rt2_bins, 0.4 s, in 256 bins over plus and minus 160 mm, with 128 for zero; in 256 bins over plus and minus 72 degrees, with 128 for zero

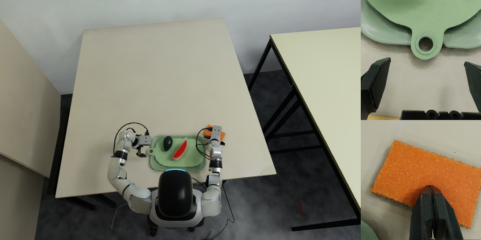R 428 -204 23, 75 -12 -65, -15 -99 2, 0. L 309 181 60, 2 -47 -88, -100 -4 0, 82. Camera -132 -14 1154, 50 1 -87, 4 -100 1

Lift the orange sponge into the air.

0 94 133 129 128 128 128 255 128 128 128 128 128 128 0
